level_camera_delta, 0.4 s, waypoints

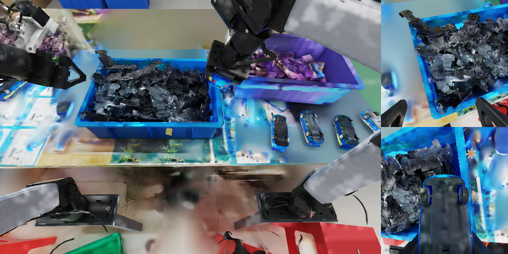R 75 342 387, -26 91 33, 94 32 -15, 49. L -306 302 350, 24 77 59, 96 -7 -29, 92. Camera 556, 1 84 54, 100 -1 0

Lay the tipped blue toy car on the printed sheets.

R454496495456507526457 L543497511529528491500
